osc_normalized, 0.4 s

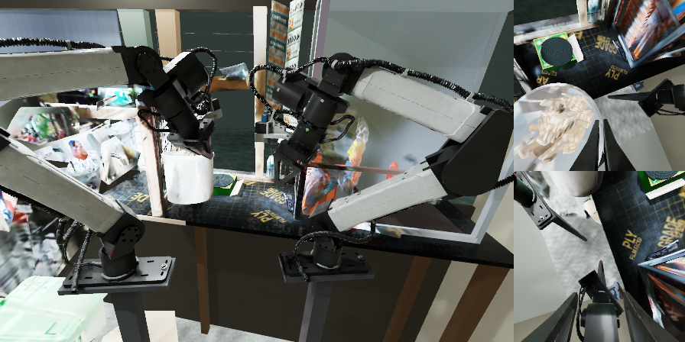R 70 -129 200, 21 30 -93, 82 -57 0, 60. L 153 52 225, 41 -42 -81, -58 -81 13, 6. Camera -415 -2 407, 92 -12 -37, -11 -99 5

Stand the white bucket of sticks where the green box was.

[0.000, 0.000, 0.000, 0.000, 0.000, 0.000, -0.28, 0.204, -0.196, -0.126, -0.002, -0.081, 0.049, 1.00]
